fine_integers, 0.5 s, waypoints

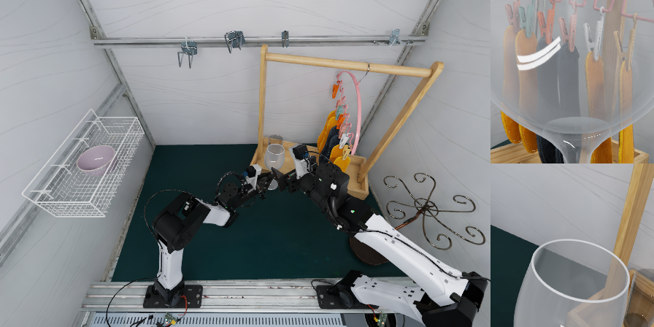R 312 -84 358, 87 47 -18, 49 -86 11, 91. L 365 -57 233, 49 -83 26, -87 -49 7, 6. Camera -130 40 866, 66 1 -75, 0 -100 -1
31228,-8380,35754,-21382,-6736,-18361,9072,36467,-5719,23331,13490,-7076,16893,635

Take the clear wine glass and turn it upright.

30873,-8175,35488,-21803,-5418,-17451,9120,37270,-5353,24691,13125,-7085,17812,0
